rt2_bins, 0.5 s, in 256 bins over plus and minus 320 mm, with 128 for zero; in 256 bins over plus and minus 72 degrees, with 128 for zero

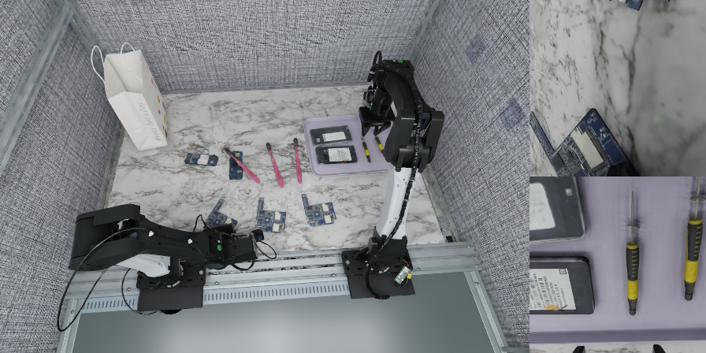R 414 -359 105, -10 0 -100, -1 -100 0, 37. L 124 137 16, 63 -5 -77, -77 -13 -62, 0. Camera -169 23 902, 48 -1 -88, -6 -100 -2

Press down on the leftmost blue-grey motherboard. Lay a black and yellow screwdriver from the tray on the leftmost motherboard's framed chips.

0 128 128 128 128 128 128 151 128 128 128 128 128 128 255
